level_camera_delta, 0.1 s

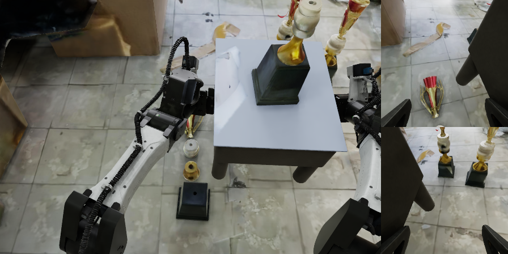R 389 660 503, -14 52 84, 99 10 11, 92. L 13 662 528, 27 52 81, 96 -12 -24, 92. Camera 910, 0 85 53, 100 0 0

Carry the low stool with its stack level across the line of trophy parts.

R473483500503489506502 L569479484503508495502
